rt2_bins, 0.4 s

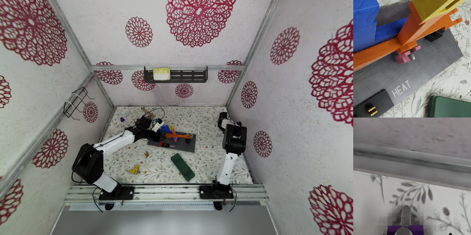R 418 -507 33, 11 -62 -78, -98 -17 -1, 53. L 317 29 144, 22 -68 -70, -60 -65 45, 27. Camera -118 -61 887, 64 -1 -77, -1 -100 0

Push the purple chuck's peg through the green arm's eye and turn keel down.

0 128 127 129 127 128 127 95 128 128 128 128 128 128 175
